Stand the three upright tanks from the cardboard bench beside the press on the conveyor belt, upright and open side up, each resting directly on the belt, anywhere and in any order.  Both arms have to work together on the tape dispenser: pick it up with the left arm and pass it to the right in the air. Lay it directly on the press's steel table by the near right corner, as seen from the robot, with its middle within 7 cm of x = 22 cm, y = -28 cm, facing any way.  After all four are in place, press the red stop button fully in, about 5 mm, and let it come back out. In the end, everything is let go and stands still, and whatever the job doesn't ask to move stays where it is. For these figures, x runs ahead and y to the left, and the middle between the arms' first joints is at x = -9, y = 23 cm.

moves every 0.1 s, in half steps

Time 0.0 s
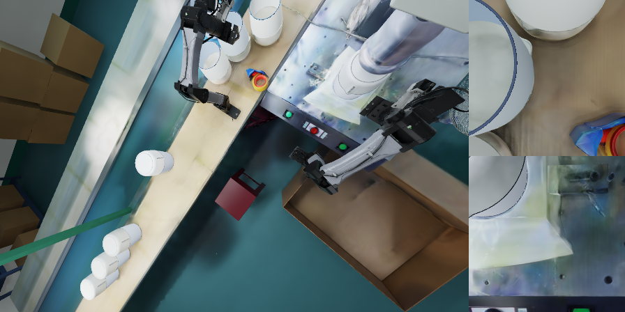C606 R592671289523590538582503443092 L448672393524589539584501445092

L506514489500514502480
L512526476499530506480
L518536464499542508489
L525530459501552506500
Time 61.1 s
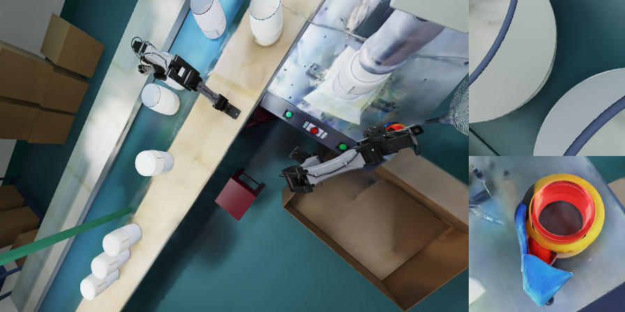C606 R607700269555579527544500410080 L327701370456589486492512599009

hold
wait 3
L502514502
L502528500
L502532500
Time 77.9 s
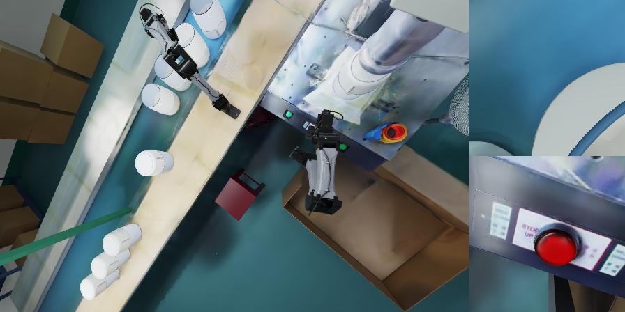C606 R548723279505597524597501475000 L346706425479592532595512529008

L479452531520498503493
L479452531520498503493
L481454531520498503493
L483454528518498503493
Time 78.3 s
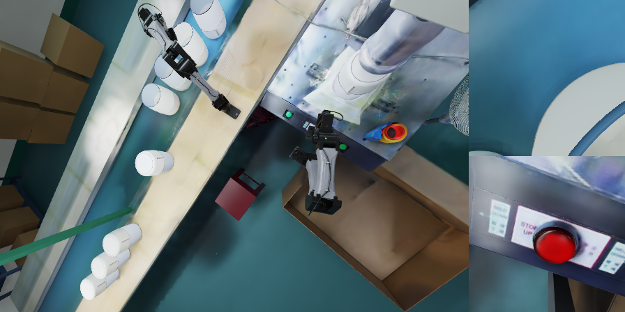C606 R548723279505597523597501475000 L344706427478592533595512530008

L483456528518498503493
L488456524518498503493
L493456519516498503493
L495456517516498503493
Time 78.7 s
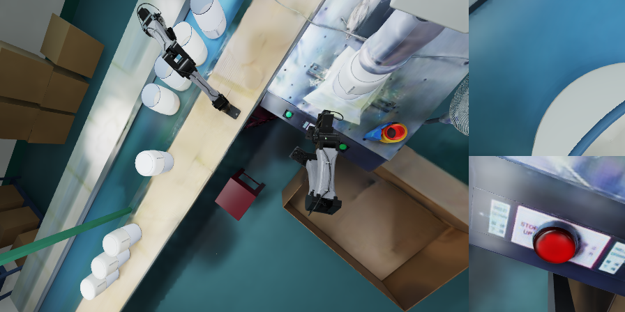C606 R548723279505597523597501475000 L342706428478592533595511530008

L495454517516498503493
L495456517516498503493
L495454517516498503493
L497458516516498503493
L500466512514498502493
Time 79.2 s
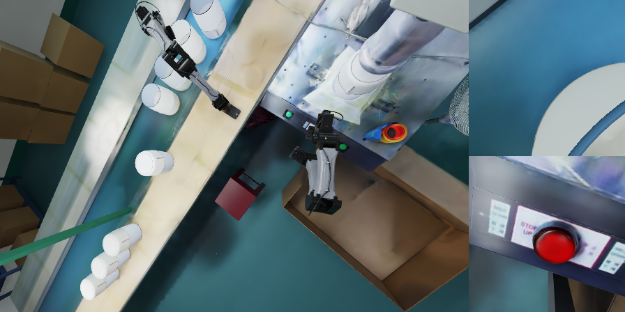C606 R548723279505597523597501475000 L342704429478591536595511530008

L501476506510498502493
L501478504508498501493
L499478504508498503493
L500480502506498503493
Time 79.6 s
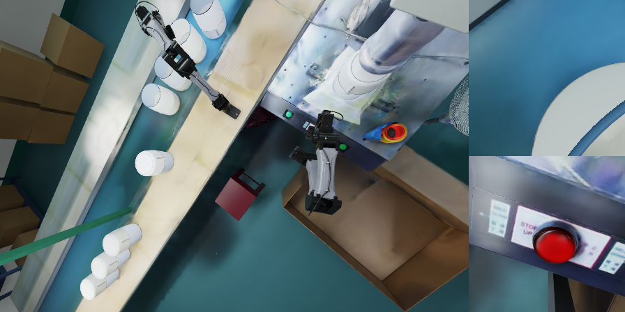C606 R548723279505597523597501475000 L342704430478590537595510531008

L500480500506500503493
L500482498
L500484498
L500490498
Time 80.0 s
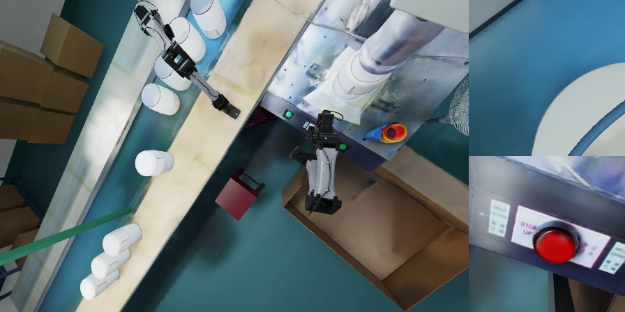C606 R548723279505597523597501475000 L342701430477589539594510532008

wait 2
L500506500
L500506500
L500506500
L500506500
L500506500
L500506500
L500504500
R502522502 L500518500
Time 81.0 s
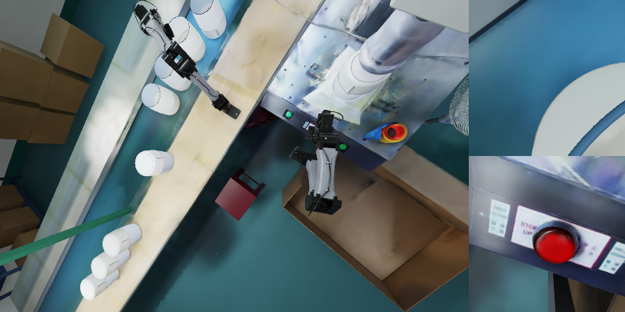C606 R548724279505597523597501475000 L342701430477589540594510532008

R503546505 L502532500496500499493
R507568509 L502538500
R508570526508498499500 L502534498
R508568536512496500500 L500524502
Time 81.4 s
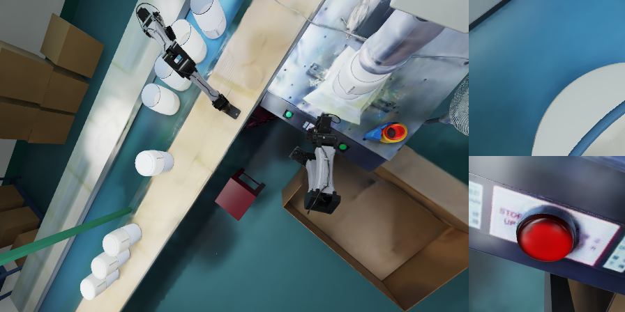C606 R549735275505598517596499473000 L342705430478590539594510532008

R509568544514494498500 L500516502
R505540543516494499500 L500514502
R503514543518494499500 L502516500
R502494541518496499500 L502514498
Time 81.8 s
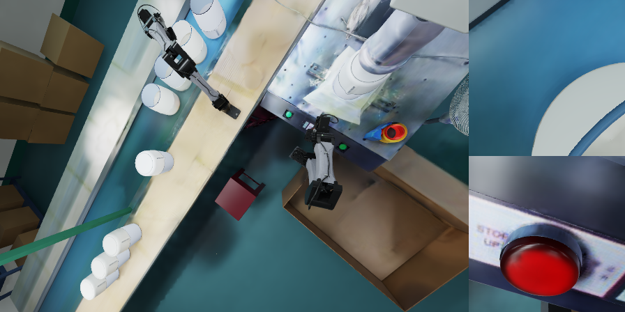C606 R550743277506599516596499474000 L342707430478589539594510532008

R501492533516496501500 L502514498
R498492524512496500500 L502512498
R497494520510496502500 L502512500
R497494516508498501500 L502514500498500502539
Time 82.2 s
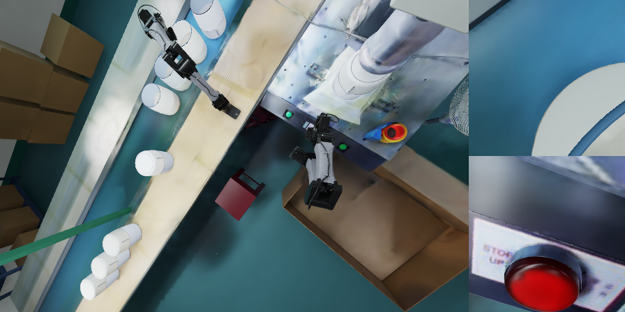C606 R550743279506598520597499474000 L342707430477589540594510532014

R498496512506498501500 L502514500498500500539
R497496508 L503516496496500499526
R495498503 L506530489488498496500
R496500501 L507536485486498496500
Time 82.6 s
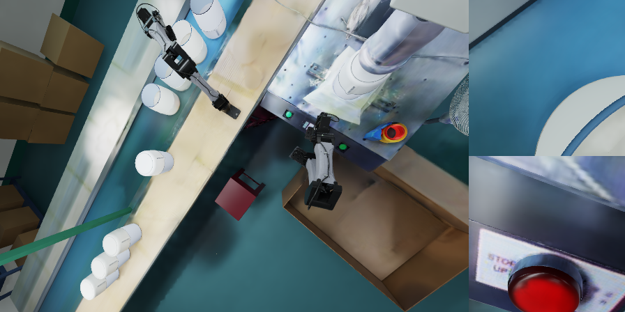C606 R550742280506597522597499475000 L341704432476587544594510531045

L505534485486498496500
L508508475488498496500
L511480467490498498500
L519452458494498499540
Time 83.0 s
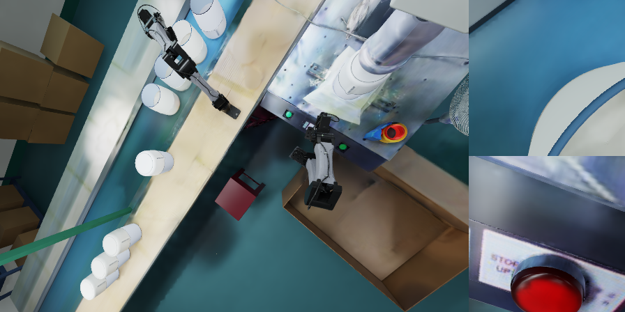C606 R550742280506597522597500475000 L343706430478589541595509531055

L522424453500500502540
L519414457503500505527
L515416460505500507508
L512432465505500505500
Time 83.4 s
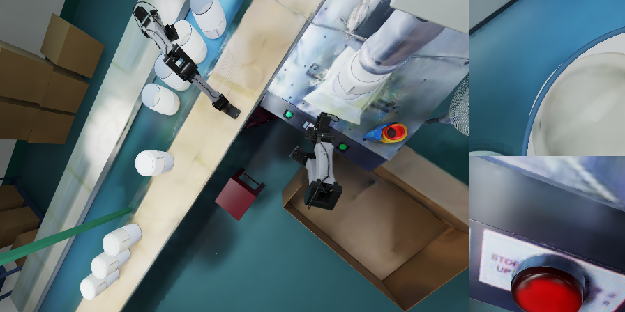C606 R550742280506597522597500475000 L345696425476587543594510532091

L511444471506502503500
L510450475506502503500
L511456480506504503500
L513462484504504501500
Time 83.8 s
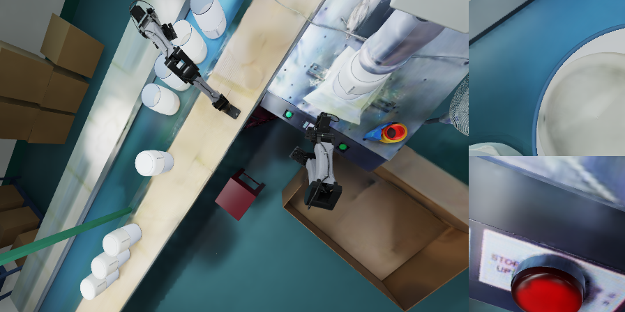C606 R550742280506597522597500475000 L346690422474586545594511533091

L512468486504504501500
L510472485
L510470485504504501500
L510468485504504501500
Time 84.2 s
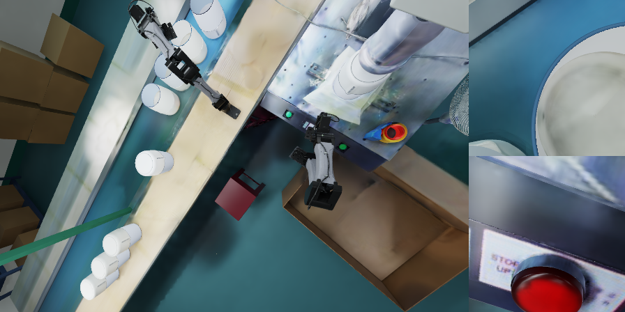C606 R550742280506597522597500475000 L347688421474585546594511534091

L508470487504506501500
L508476489
L507482493
L507482493
